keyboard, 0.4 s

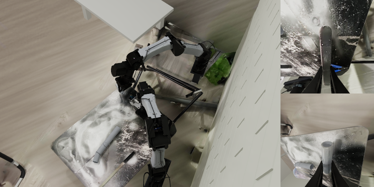R -109 1431 852, -30 93 -22, 77 37 52, 20. L 30 1424 676, 0 100 0, 70 0 71, 19. Camera 1506, 0 87 50, 100 0 0

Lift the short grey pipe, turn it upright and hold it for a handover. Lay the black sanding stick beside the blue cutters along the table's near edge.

R> r2 x20 L> d7 r1 s58 e32 x19
